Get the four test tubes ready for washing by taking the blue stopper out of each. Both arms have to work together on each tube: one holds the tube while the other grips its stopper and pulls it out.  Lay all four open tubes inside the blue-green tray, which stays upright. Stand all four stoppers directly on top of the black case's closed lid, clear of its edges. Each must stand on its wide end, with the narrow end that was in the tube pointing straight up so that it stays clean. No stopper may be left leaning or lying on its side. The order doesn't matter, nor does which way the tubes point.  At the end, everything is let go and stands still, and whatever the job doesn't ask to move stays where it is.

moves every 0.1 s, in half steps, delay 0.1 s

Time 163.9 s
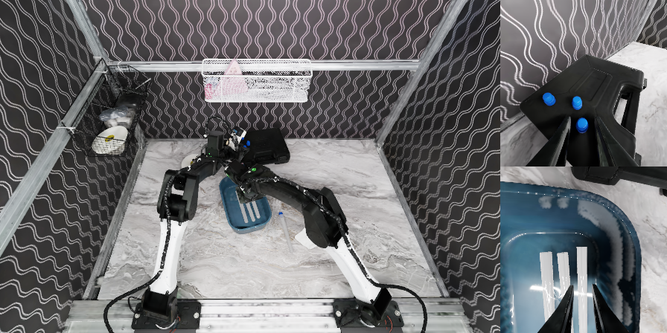C552 R502715379504592538595485528025 L496704435564539566572500430035

R524386493506496500500
R542362502516494499500 L487478475498498498500
R568354506524490497500 L475454451494496498500
R589372511528488494500 L492450430484492499500
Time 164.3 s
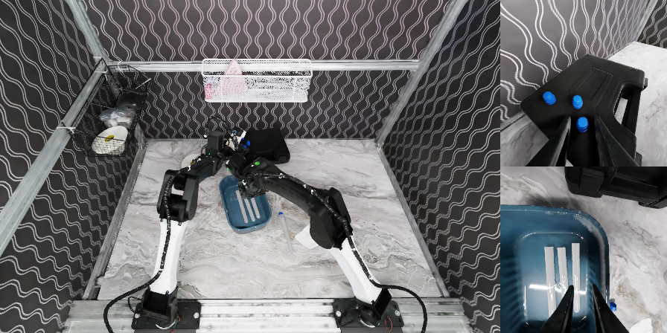C552 R506702378504591541594483529025 L496704433564540566572499431035

R595400518528488494500 L516446427478488499500
R588426529530488494500 L532446434476484499500
R582442531532486494500 L550460429474482500500
R578444532534484494500 L554472427472480500500
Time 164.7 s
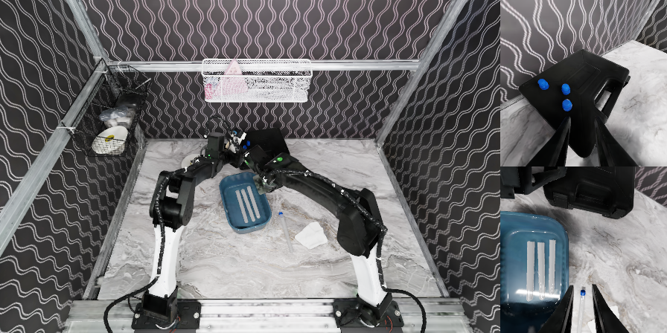C552 R522692379507586550592475531025 L499699423560549564576491436035

R576438534536484496500 L544480429470478502500
R576434540538484498500 L536482434470474504500
R577436542540484498500 L532482432470472504500
R576442540540484498500 L532480430472472506500
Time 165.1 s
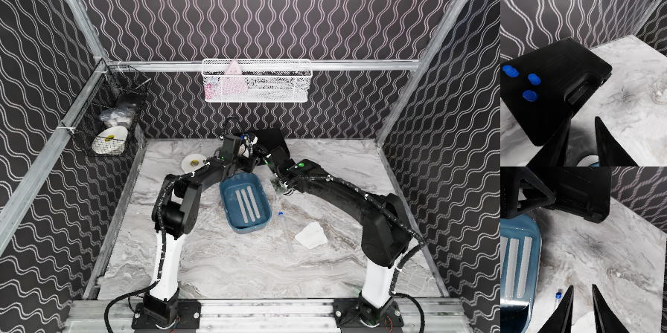C552 R536689381507579560589468533025 L509699413553560560582483445035

R576446538540482498500 L532482426472472506500
R574444540540482498500 L530484424472470508500
R570444540540482498500 L526482426474470508500
R564442538540480498500 L524478424475468509500
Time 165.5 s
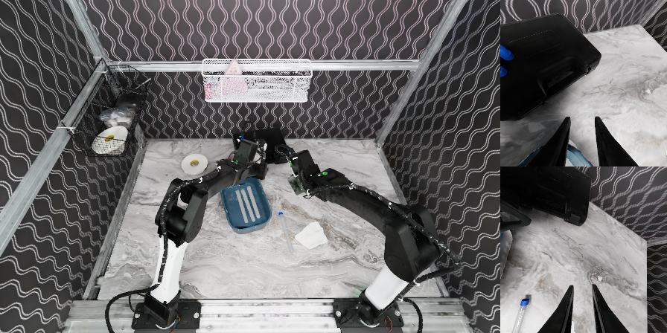C552 R552688384507571570586460532025 L517701401544571555588479457035

R562444534540478498500 L524470424477468509500
R556444533538478500500 L522464429480468507500
R550442533536480500500 L520462425482466509500
R542438532536480500500 L515468421483466511500
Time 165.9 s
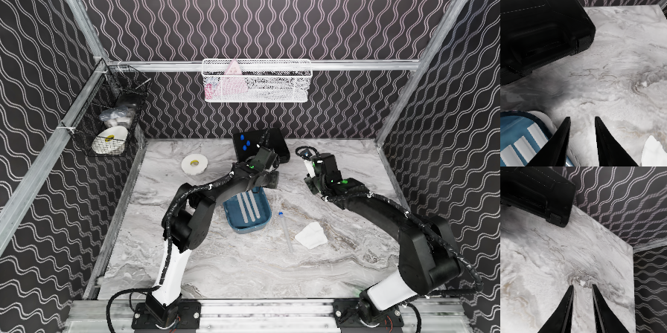C552 R565686387505562578583454531025 L524703389533580549593480471035

R538440528534480498500 L513470421483466511500
R533440522532480498500 L509474417485464513500
R531440520530482498500 L503480416485464515500
R527440516530482500500 L501488416485464517500
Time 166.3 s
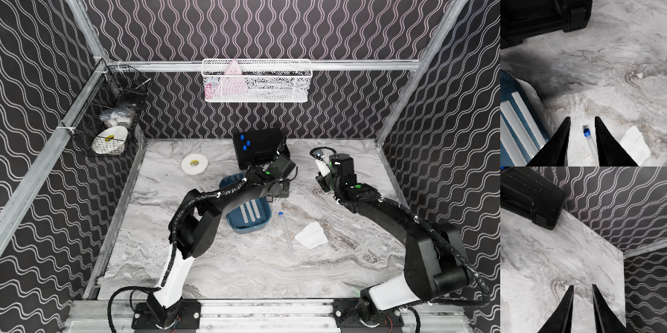C552 R573684390503555584580449530025 L531701376522586545597483485035

R521442515528484500500 L497494414485464519500
R515444513524486501500 L495504414485464521500
R509446512522486501500 L488518425485466523500
R502452508520488501500 L482530425485468525500
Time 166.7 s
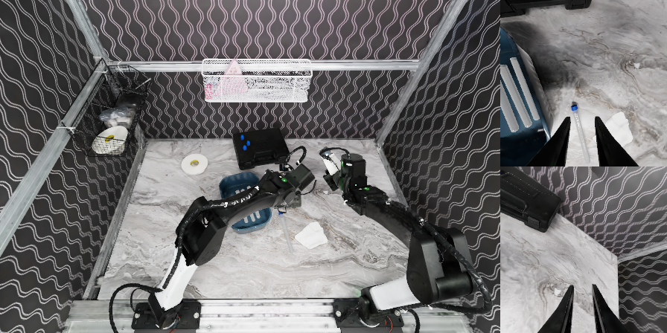C552 R577681391501550587579447530025 L536699363512590542599488499035

R498458504516490501500 L476530429487470525500
R494462502514492501500 L474522439491474521500
R494464502514494501500 L477520451495478518500
R494464502514494501500 L478520463497482516500
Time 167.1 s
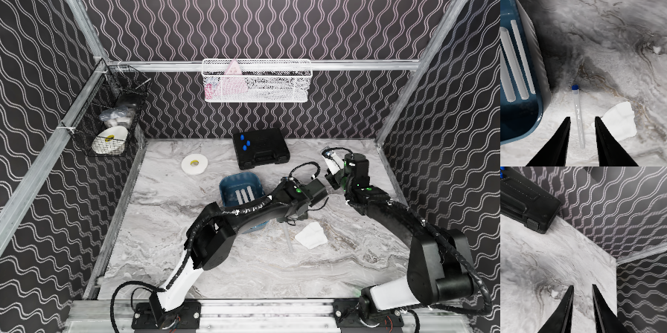C552 R578680392500548588578446530025 L536703353501593538599495510035

R496464502514494501500 L478522473497484514500
R496468502512494501500 L479520477499488514500
R498478502508496502500 L479514483499490512500
R500492502 L479514489501494512500
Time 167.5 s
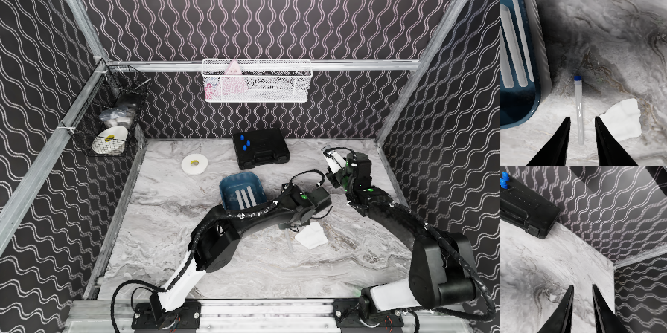C552 R577675392497543590578445529025 L536706349497593536599497515035

L479518491501496512500
R500504500 L479522491501496512500
R502504500 L479526491501498512500
R502504500 L479528491501498512500
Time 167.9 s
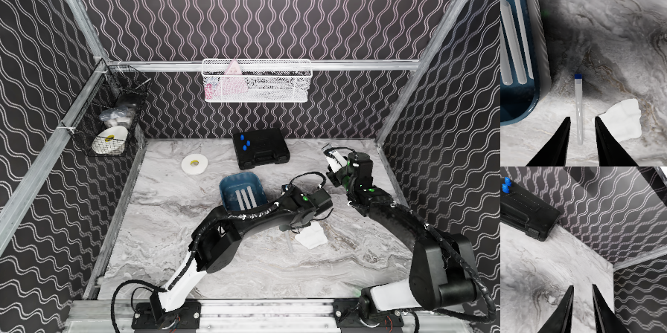C552 R577675392496542591578445529025 L536707349497593536598497517035

R502504500 L478524493501498512500
R500504500 L480518495501498512500
R500504500 L480514495501498512500
R500504500 L480512495501500512500
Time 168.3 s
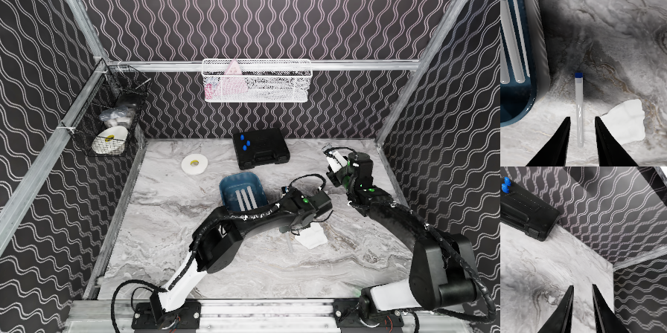C552 R577675392496542591578445529025 L536709349496593536598498518035

R500504500 L480510495501500510500
R500504500 L480508495501500510500
L482508495499500510500
L486504495500500508500
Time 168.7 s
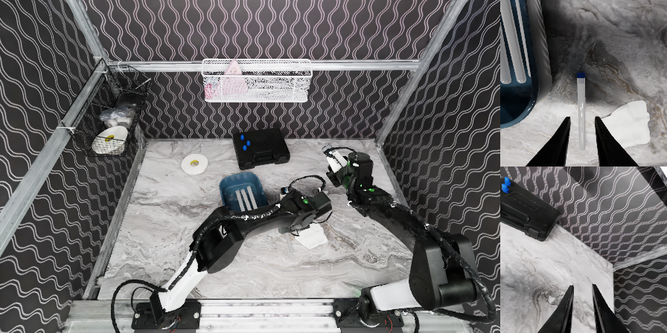C552 R577675392496542591578445529025 L535710348494593536598500518035

L490502497
L494502496
L496502498
L496502498
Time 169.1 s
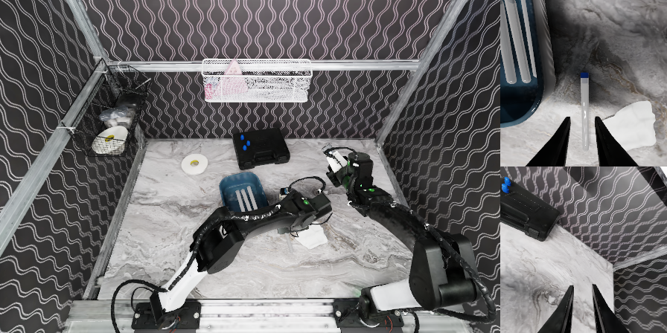C552 R577675392496542591578445529025 L534710348491593537598502518035

hold
hold
hold
hold
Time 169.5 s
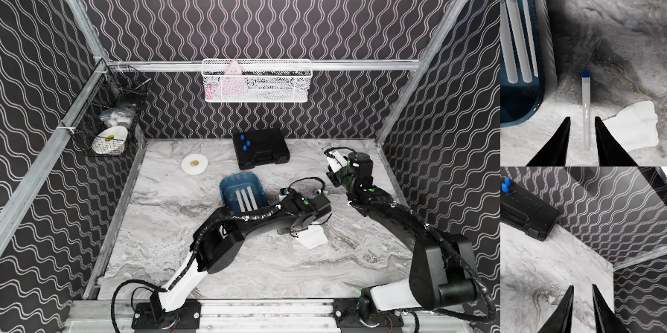C552 R577675392496543590578445529025 L534710348491593536598503518035

L506518500
L510532497498498498500
L512534497
L514534499
L514528499
L514524501502500494500
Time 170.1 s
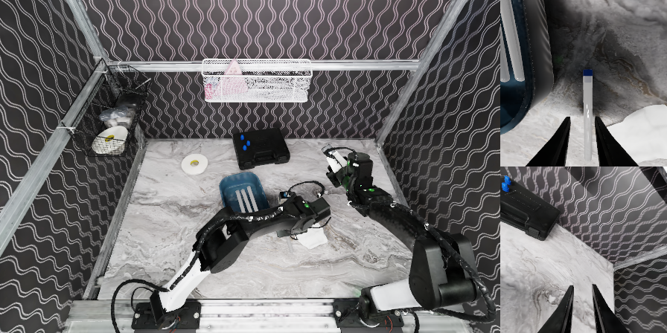C552 R577676392496543590578445529025 L533716347489593535598505519035

L514522501
L514516501
L512516503
L512516501
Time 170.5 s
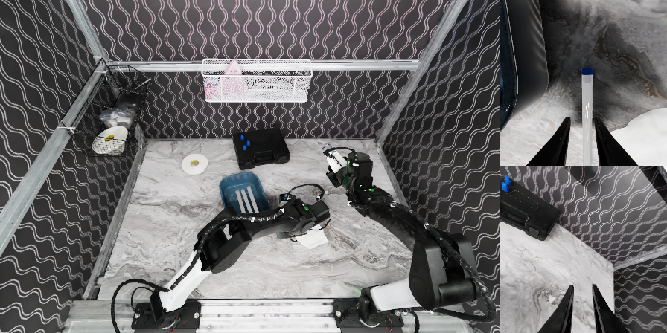C552 R577676392496543590578445530025 L534719347489593536598504519035

L510518501
L510516501
L510510501
L510504501
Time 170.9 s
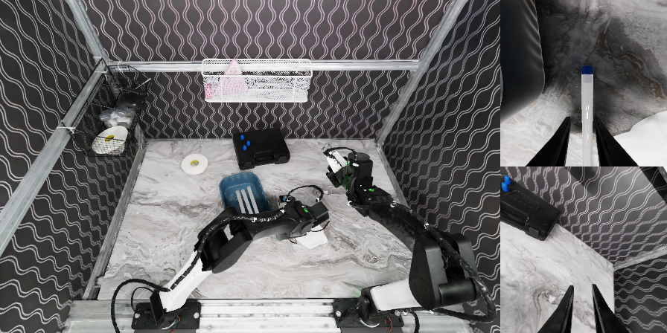C552 R577676392496543590578445529025 L534721347489593536598504519035

L510502501
L510502501
L510502501
L508502502
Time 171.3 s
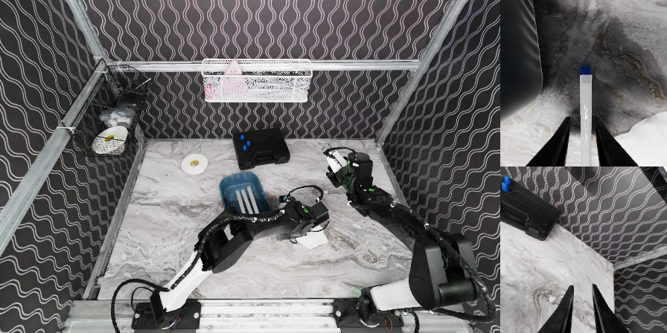C552 R577676392496543590578445530025 L534721347490593536598503519035

L506500500
L504500500
hold
hold
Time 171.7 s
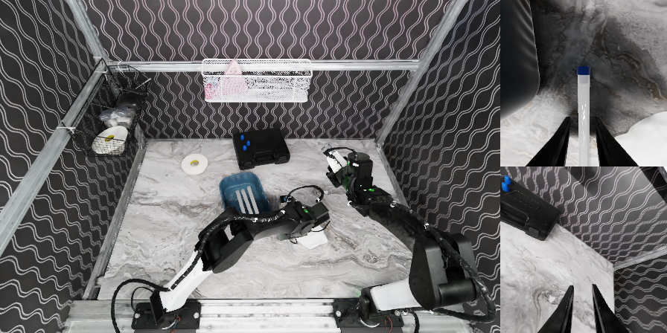C552 R577676392496543590578445530025 L535721347491593536598502519035

hold
hold
R500500500500500500517 L500500498500500500465
R500500500500500500517 L500500498500500500465
R500500500500500500510 L500500498500500500486
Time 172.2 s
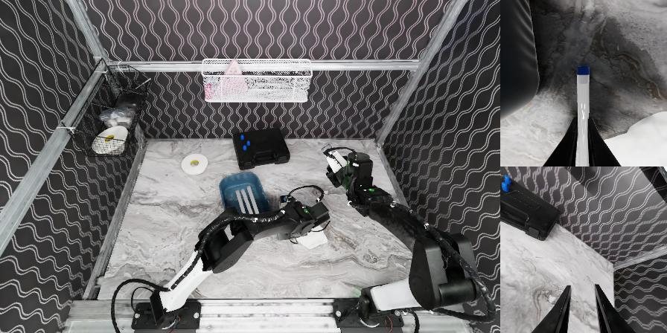C552 R577676392496543590578445529041 L535721347491593536598502519012

L500500500500500500488
L500500500500500500488
L500500500500500500488
R494504498506488500500 L500470504496502494490
R488510499512476497500 L502440506493502488490
R486512497514474497500 L502436506493504488490
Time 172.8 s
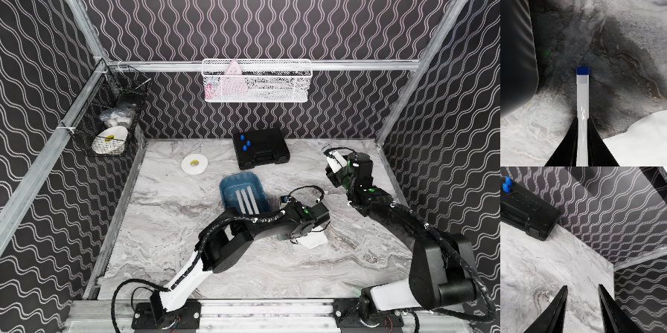C552 R577677392494542590578445531042 L535721347491593536598502519012

R488508497518468495500 L505408510489506477490
R488500497524464495500 L507384520488508469490
R490496497524464495500 L507380524490508467490
R488496493526460494500 L511372525490510463490
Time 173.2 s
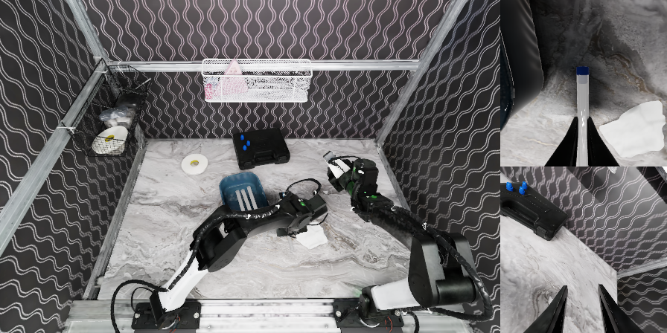C552 R578680391483537591573443537042 L535712349501596529598494518012

R485494491528456494500 L513376517488512461490
R485492491526460494500 L511392511488512465490
R479494485528458492500 L511386513486512463490
R473492480532454492500 L511380513486514459490
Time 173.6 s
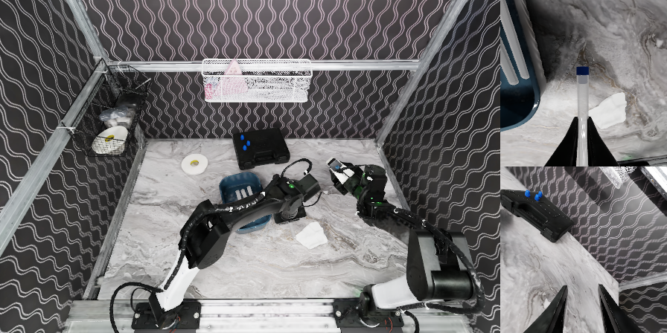C552 R578682390469530590566439543042 L536701351516596521597481516012

R475494479528462492500 L511394511490512465490
R468496474529460490500 L507396510490514461490
R456492468533456490500 L509396510487516455490
R444496459535450488500 L511404513485516449490
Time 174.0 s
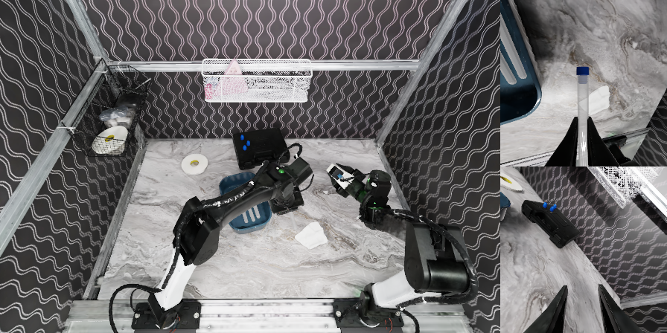C552 R575683388453521586557433547042 L536692354530594512593468516012

R437498454537450488500 L513408519485516445490
R425496448539448488500 L517420519485516443490
R421494447541450488500 L523430517487518441490
R437490458533462490500 L523438509493516452490
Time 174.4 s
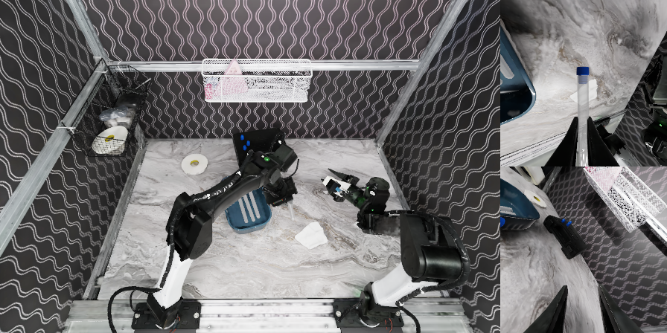C552 R567685383436512576544425548042 L536687358550587500585451519012

R439490457531466490500 L520446507495516454490
R446490459530470492500 L520446507497516454490
R448500459526470492500 L517450511497514456490
R454504463524472493500 L513444515498512458490
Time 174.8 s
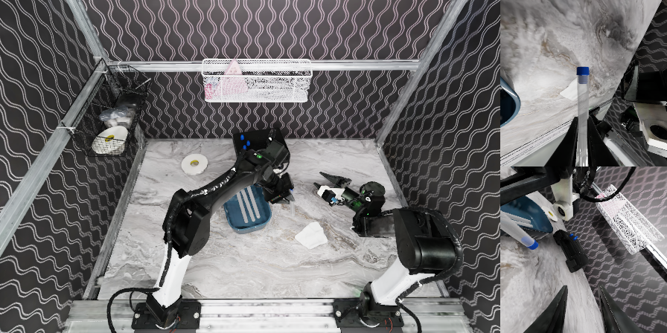C552 R560685378426505567535418545042 L537687358562578491578440520012

R462502466522476493500 L513440515500512460490
R468500470520480493500 L513446511500512464490
R470502470516482493500 L511452509500510468490
R477504475512486495500 L508460508500508474490
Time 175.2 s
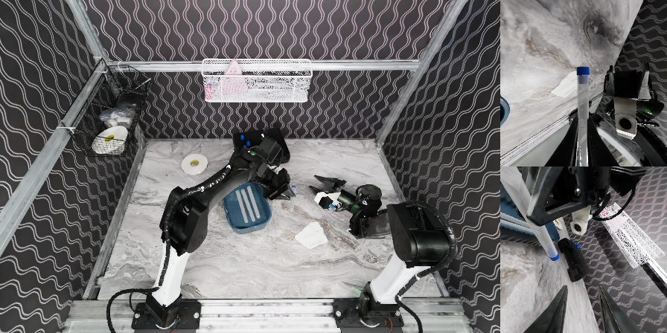C552 R556684376420501561530413540042 L538682360572569487570431520012

R477508477510486495500 L508464508501508476490
R475510479508488496500 L506466508501508476490
R473508480508486496500 L505464510499508476490
R479506481506490496500 L505470510501506480490
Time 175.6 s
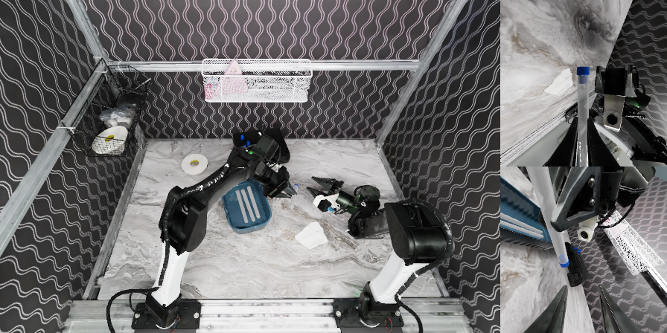C552 R553684374418500557527412539042 L539680360576563485565427521012

R485506485506492496500 L502476508501504484490
R489506489504494498500 L504478508503504488490
R489506489504496498500 L504482506503504490490
R491506490 L502482506503504490490
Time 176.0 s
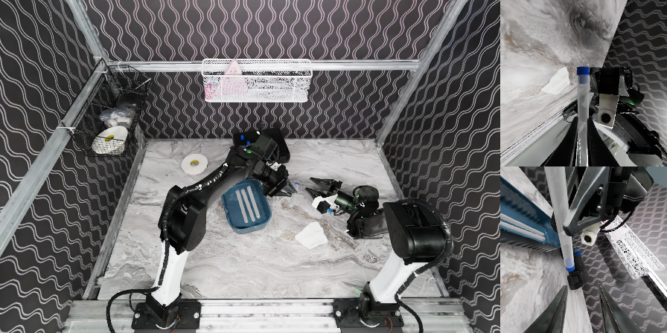C552 R552684374417499555526411538042 L539679361577561484563426521012

R491506490 L502482508503504490490
R493506490 L502484508503504490490
R496506492 L502488508504502494490
R498504496 L504490506504502496490
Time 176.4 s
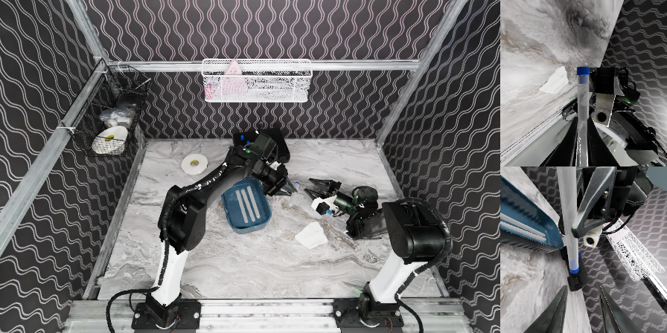C552 R551685372416499554525411537042 L539678361579559483561423521012

L504492502
L502494502
L502496500
hold
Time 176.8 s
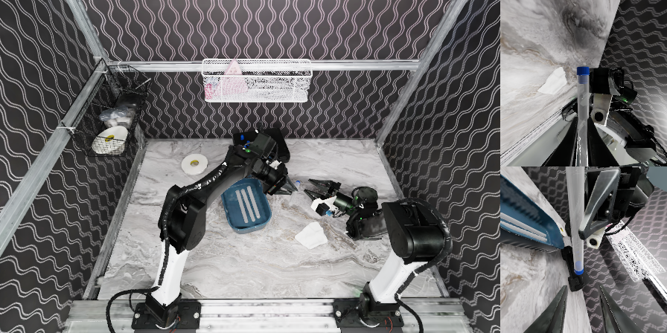C552 R551685372416499554524410537042 L539677362580558483560423519012

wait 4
R486502503
R474502508
R473500510498502500500
R479496515
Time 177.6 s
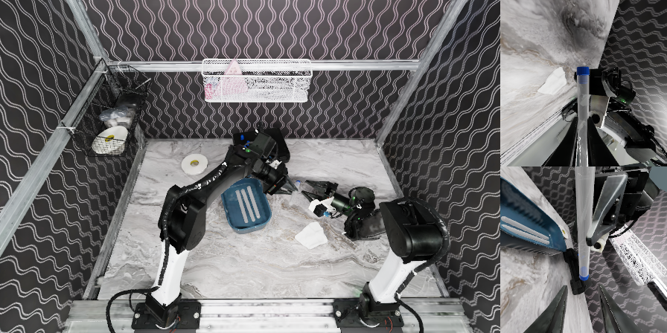C552 R547686371414500551523411539042 L539677362580558483560422519012

R485492521500508500500
R487492523500508500500
R489494523500506500500
R491494523500506500500
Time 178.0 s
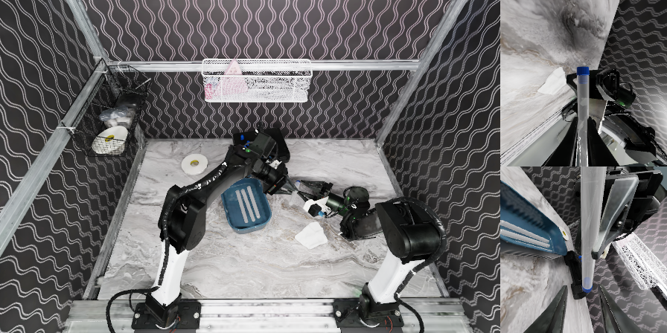C552 R544686372415500552523411539042 L539677362580558483560422519012

R489496523500506500500
R491494523500506500500
R497494520
R501494518500506498500
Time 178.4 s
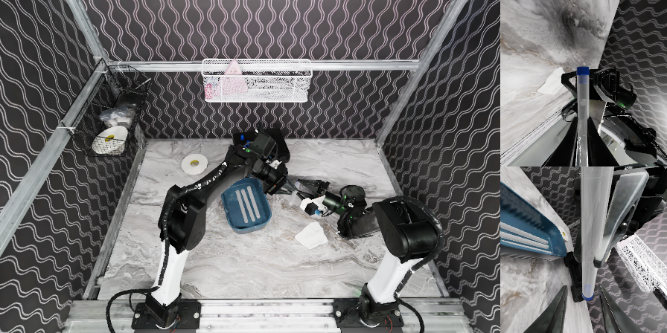C552 R542686373415500552524411539042 L539677362580558483560422519012

R503496516
R503496514
R503492514
R503490512
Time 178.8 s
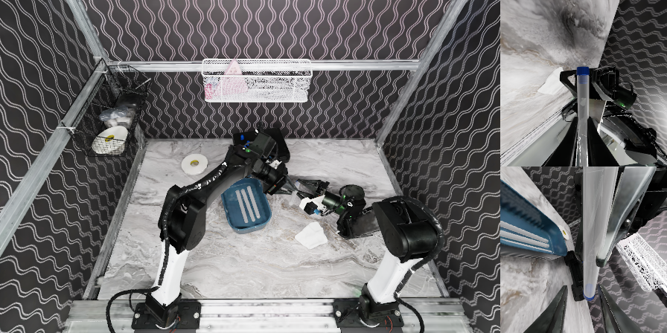C552 R542686374415501553523411539042 L539677362580558483560422519012

R503490510
R502494506
R502494502
R502494500
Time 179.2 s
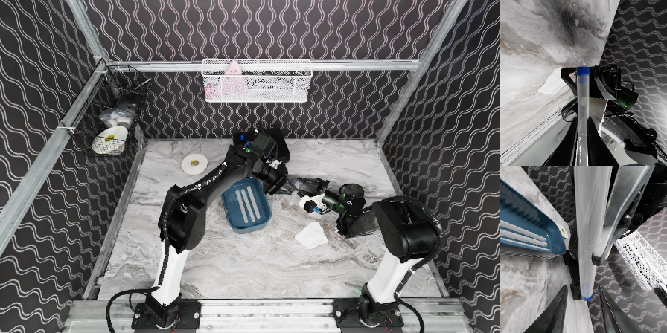C552 R542686375416502554523411539042 L539677362580558483560423519012

R500494500
R500494500
R500494500
R500494500
R500494500
R500496500
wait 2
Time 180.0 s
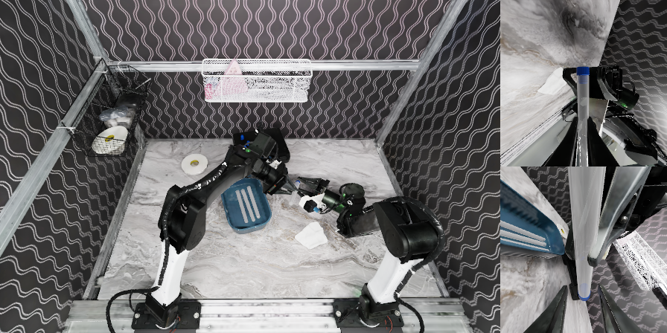C552 R542686375416501554524411538042 L539677362580558483560423519012

hold
R500500500500500502469
R500500500500500502469
R500498500500500502483
hold
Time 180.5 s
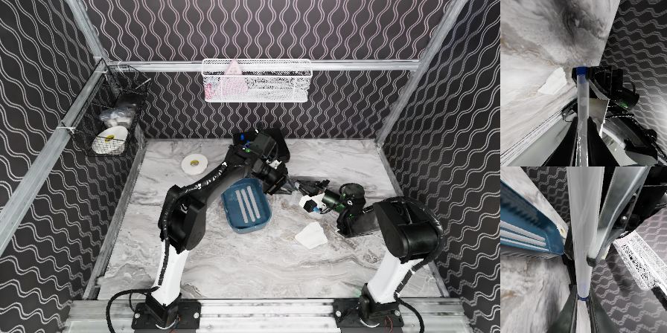C552 R542685375416501554524411538015 L539677362580558483560423519012

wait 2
R511508509496506500507 L501490486496504496490
R521514521492514498500 L502482470490508495490
R538526530488522499500 L501472456484512493490
R550536539482530497500 L497462442479514489490
R563546542480536497500 L494454432475518487490
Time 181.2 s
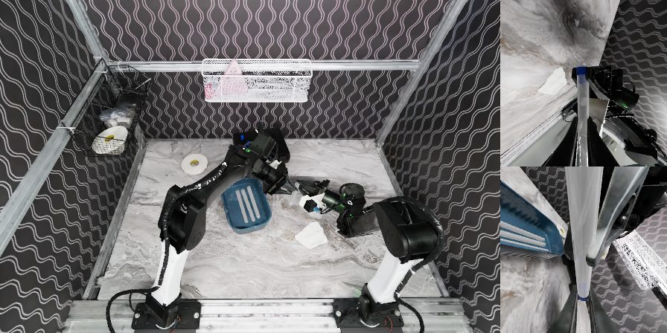C552 R542685375416501554524411538015 L539677362580558483560423519012

R575554548476542495500 L491448422471520486490
R583560551474546494500 L491442416467522486490
R589568555470550494500 L489438409465522484490
R594572573464552498500 L467454420468518496490
